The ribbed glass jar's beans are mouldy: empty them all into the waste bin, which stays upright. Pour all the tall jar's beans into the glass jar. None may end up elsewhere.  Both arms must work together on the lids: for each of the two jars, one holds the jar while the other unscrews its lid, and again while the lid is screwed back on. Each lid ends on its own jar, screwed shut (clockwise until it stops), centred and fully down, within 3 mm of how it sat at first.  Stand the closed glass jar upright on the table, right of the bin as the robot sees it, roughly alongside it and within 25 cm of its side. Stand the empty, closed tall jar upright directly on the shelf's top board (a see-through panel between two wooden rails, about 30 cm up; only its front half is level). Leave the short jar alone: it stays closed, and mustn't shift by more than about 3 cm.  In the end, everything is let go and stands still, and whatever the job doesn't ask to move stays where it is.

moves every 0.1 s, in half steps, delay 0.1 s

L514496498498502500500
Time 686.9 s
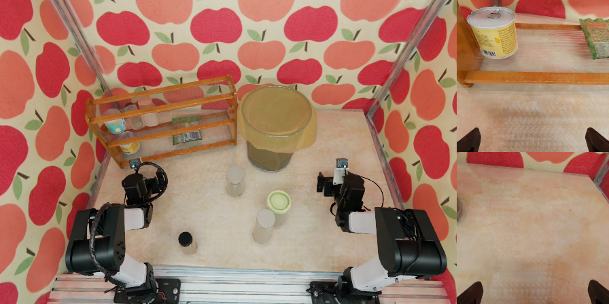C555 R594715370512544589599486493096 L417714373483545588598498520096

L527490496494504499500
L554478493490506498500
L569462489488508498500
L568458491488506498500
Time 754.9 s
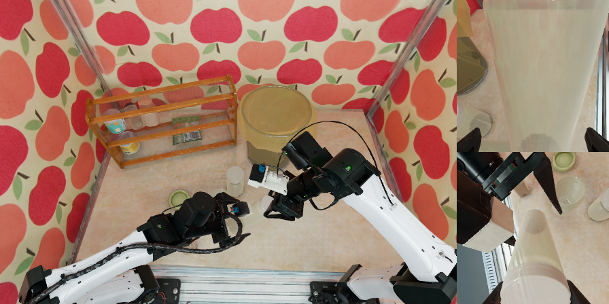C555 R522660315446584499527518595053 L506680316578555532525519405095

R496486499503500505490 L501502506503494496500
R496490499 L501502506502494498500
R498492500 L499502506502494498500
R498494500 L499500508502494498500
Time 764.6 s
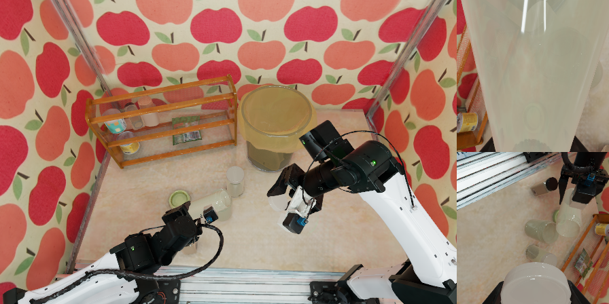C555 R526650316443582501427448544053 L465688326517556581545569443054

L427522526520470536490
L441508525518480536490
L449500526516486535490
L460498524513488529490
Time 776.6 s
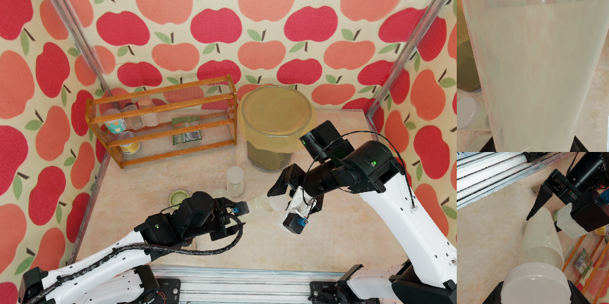C555 R526650316443582502427448544053 L504678318574555538527527408054

L514516490488502488490
L510516491491502492490
L506514491493504495490
L504512490494504497490
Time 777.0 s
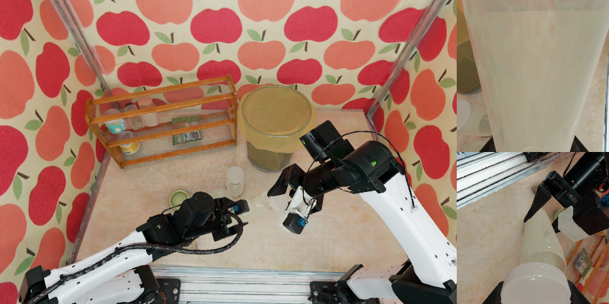C555 R526650316443582502427448544053 L506678318576553537529523407054

L504516490494504499490
L504516490494504499490
L502516490496504499490
L502516490
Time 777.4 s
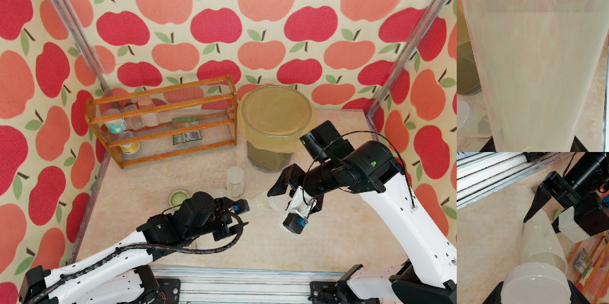C555 R526650316443582502427448544053 L506678318577553537529522407054

L502514490
L501516492
L502516490
L502516490
L500516490496504501490
L500516490496504501490
L500516490496504501490
L500516490496504501490
L500516490496504499490
L499516492
L501512494
L503502496
L503500496
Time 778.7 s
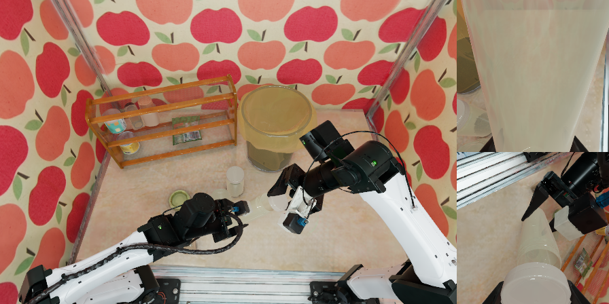C555 R526650316443582502427448544053 L506680317577554535528521406054

L501502496
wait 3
R498502502
R496506501
R489512506498500498490
R484520510 L502496500
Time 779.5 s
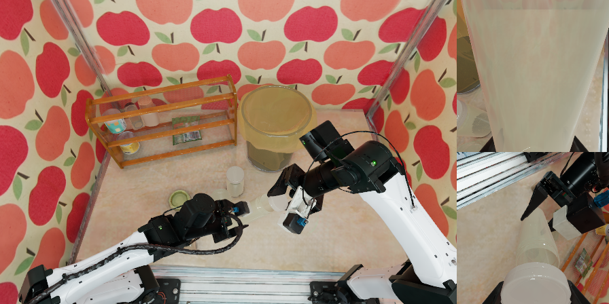C555 R526650316443582501427449545053 L506681317577554535528520406054

R478524512 L500496500
R473532514
R478522512498502498490
R480520513
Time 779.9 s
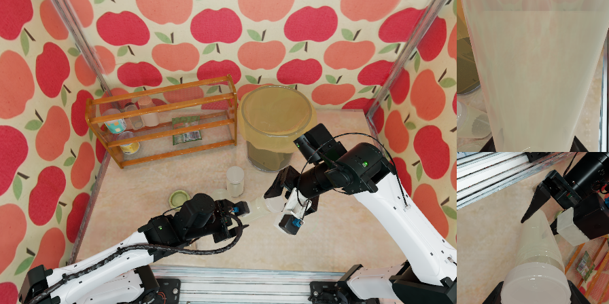C555 R524654316444583500426449544053 L506680317577553534528520406054

R482520511
R482522509
R482522509
R483520507
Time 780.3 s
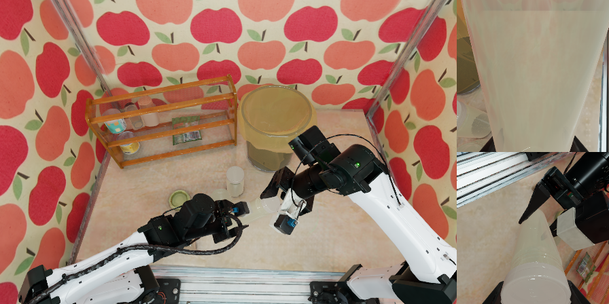C555 R522656317444583500426449543053 L506681317577553534528520406054

R485522508 L500496500
R487518508 L500496500
R489514506 L500496500
R493510507 L502496502
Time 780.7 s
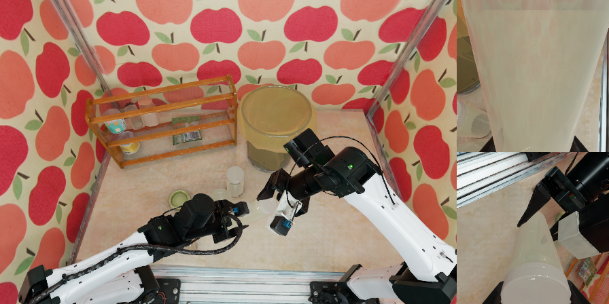C555 R521658317444583500425450544053 L506681317577554534528520406054

R493508507 L502494502
R493506505 L502492502
R493506505 L502492502
R493506505 L504492503
R493506505 L504492501
R493506505 L504492501
